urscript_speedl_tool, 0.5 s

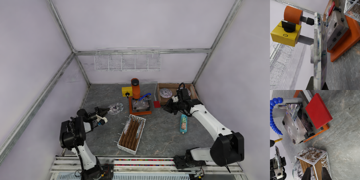R 203 707 442, -56 74 36, 61 67 -43, 17. L -221 741 451, 87 1 50, 14 95 -27, 6. Camera 882, -1 75 66, 100 2 0

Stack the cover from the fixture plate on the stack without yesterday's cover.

speedl(in_tool([-0.128, -0.072, -0.034, 0.93, -0.41, -0.18]), a=5) # right
rq_move(77) # right
speedl(in_tool([0.169, -0.018, 0.024, 0.00, -0.01, -1.33]), a=5) # left
rq_move(255) # left
